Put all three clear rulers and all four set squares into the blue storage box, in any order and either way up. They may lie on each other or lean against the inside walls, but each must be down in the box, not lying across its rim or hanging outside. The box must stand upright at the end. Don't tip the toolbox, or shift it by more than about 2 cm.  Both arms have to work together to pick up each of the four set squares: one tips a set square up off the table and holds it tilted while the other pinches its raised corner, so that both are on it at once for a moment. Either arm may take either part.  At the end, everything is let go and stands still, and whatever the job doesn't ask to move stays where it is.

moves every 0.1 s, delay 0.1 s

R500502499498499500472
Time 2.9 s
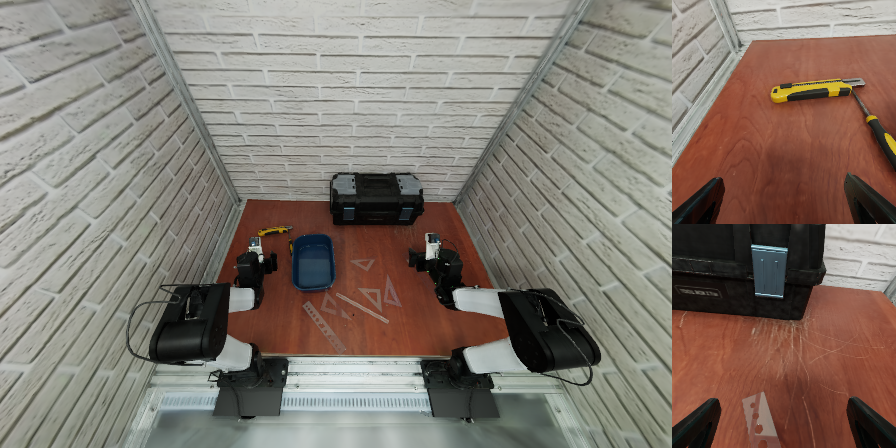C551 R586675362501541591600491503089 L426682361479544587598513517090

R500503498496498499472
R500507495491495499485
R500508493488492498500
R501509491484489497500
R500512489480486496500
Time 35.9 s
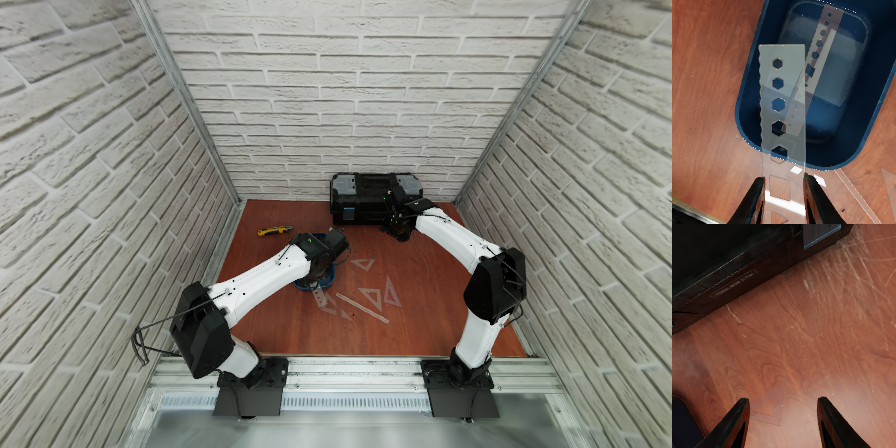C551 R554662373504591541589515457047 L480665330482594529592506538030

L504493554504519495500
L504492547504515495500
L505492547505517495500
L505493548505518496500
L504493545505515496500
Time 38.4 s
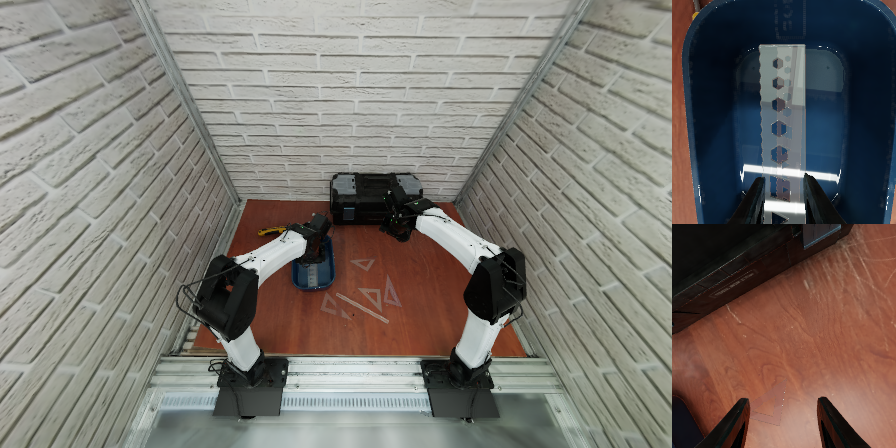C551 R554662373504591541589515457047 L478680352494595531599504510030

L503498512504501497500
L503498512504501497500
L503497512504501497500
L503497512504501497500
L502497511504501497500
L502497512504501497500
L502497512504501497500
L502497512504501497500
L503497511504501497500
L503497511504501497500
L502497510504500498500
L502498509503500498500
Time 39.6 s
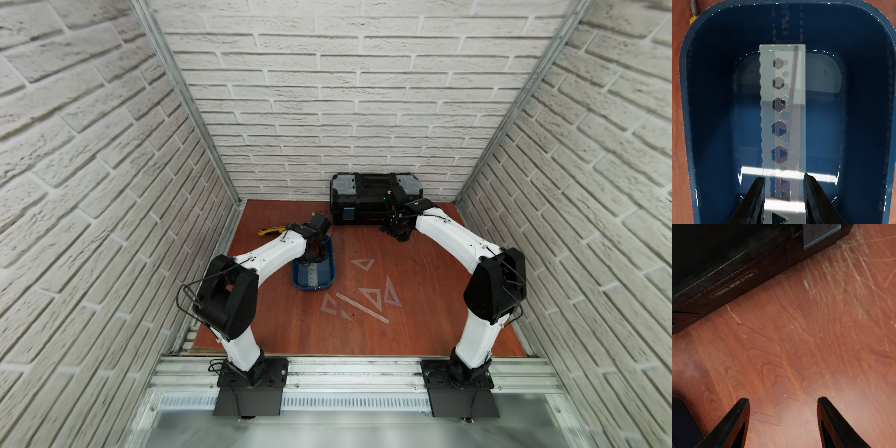C551 R554662373504591541589515457047 L479680353495595532600502509030

L502498508503500498500
L502498508503500498500
L502498508503500498500
L501498508503500498500
L501498507503500499500
L501498506
L501498505
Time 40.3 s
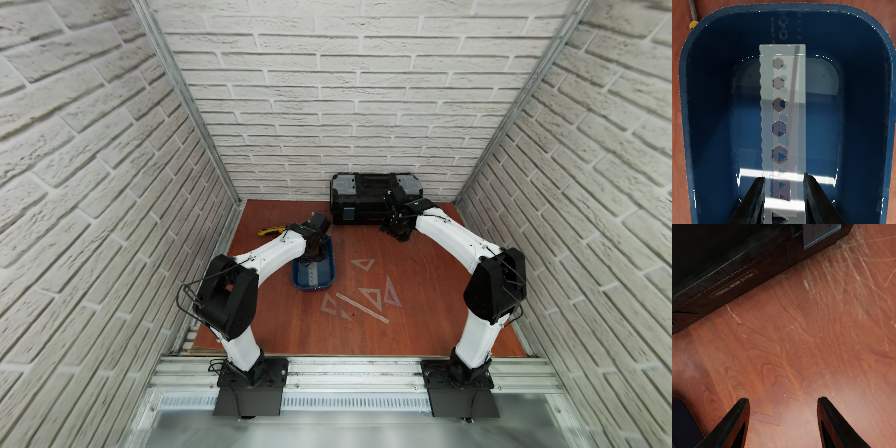C551 R554662373504591541589515457047 L479679354495594533600502509030

L501499505
L501498505
L501498505
L501498505
L501499506
L502499508
L502502509
L502504509
L501501509
L501501508503501499500
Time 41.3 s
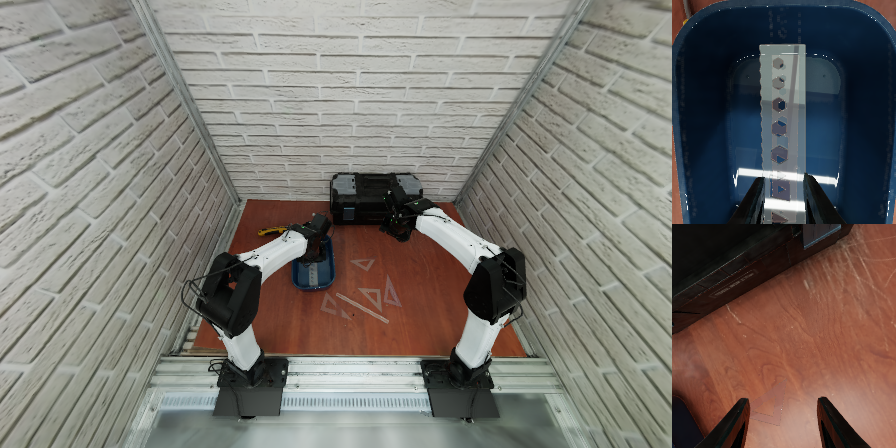C551 R554662373504591541589515457047 L479682355495594533600502509030

L501503507
L500505505
L500508503
L499509503
L500508504
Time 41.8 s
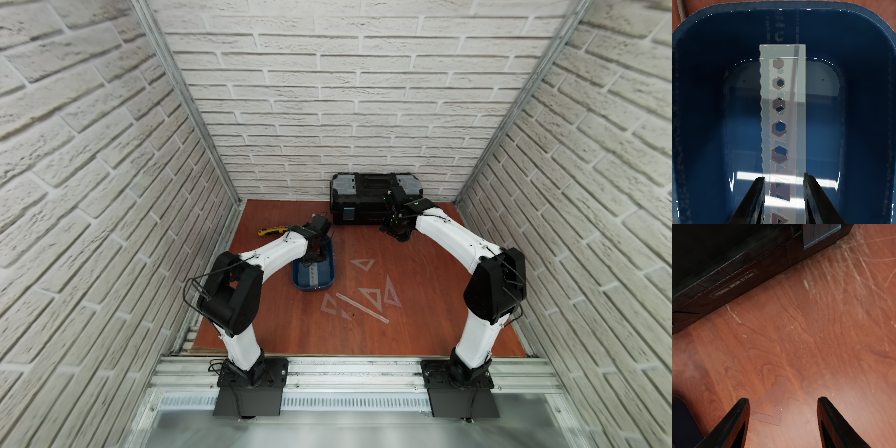C551 R554662373504591541589515457047 L480683356496594534600501509030

L500508504
L500508504
L500508503
L500508503
L500508503
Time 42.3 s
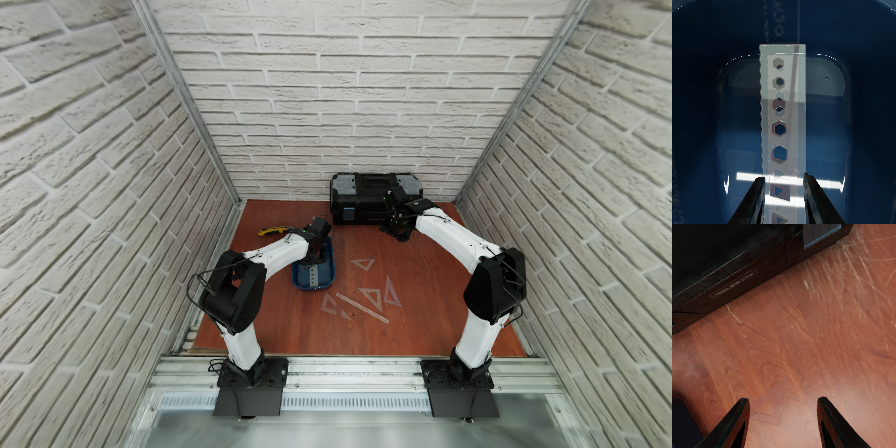C551 R554662373504591541589515457047 L480686356496594534600501509030

L500508503
L500508503
L500509503
L500508504
L500508504
